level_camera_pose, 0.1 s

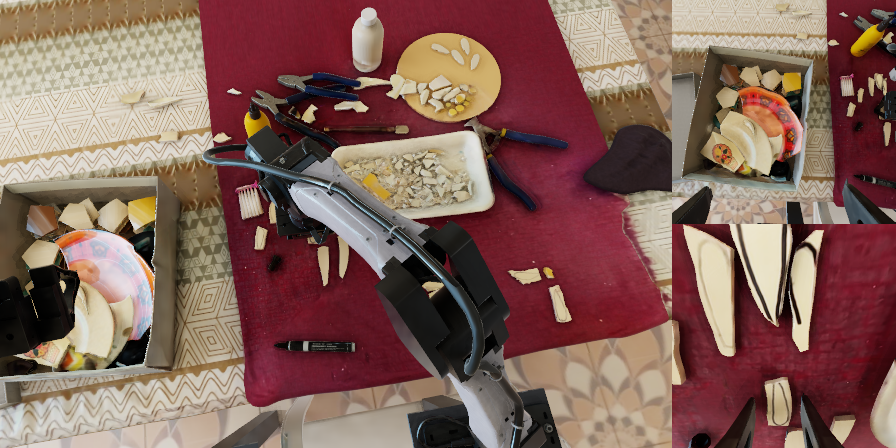R -51 730 221, 0 100 0, 99 -1 15, 32. L -320 428 66, -11 87 48, 98 2 19, 92. Camera 743, -1 95 30, 100 1 0
R487682305500600500599499515032 L420607266489587548598502519092

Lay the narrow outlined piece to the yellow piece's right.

R488685305502600499599498515029 L420607267489587548598502519092
